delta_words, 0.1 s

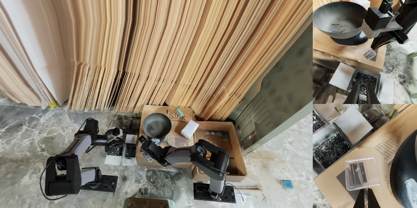R -38 984 356, -36 79 50, 70 -11 70, 7. L -184 901 366, 82 55 16, 23 -6 -97, 12. Camera 1189, 1 82 57, 100 -1 0

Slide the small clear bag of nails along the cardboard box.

R right 10 up 31 near 10 tipnear 1 tipright 1 close 1 L right 0 tipaway 0 close 1
